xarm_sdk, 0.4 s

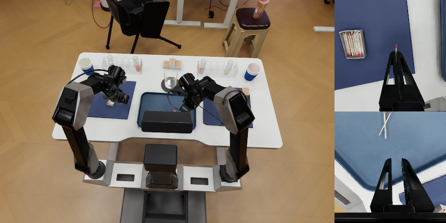R 287 -108 65, 13 19 -97, 82 -57 0, 14. L 325 222 71, 31 -9 -95, -29 -96 -1, 1. Camera -177 -21 909, 47 1 -88, 2 -100 1
right.set_servo_cartesian([286.6, -107.7, 65.2, -179.8, -13.5, 55.5])
right.set_gripper_position(125)
left.set_servo_cartesian([324.6, 221.9, 70.7, -179.4, -18.5, -17.3])
left.set_gripper_position(6)

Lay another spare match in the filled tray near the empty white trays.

right.set_servo_cartesian([285.8, -89.4, 64.6, -179.8, -13.5, 56.4])
right.set_gripper_position(131)
left.set_servo_cartesian([324.6, 248.0, 70.6, -179.8, -18.7, -15.5])
left.set_gripper_position(0)
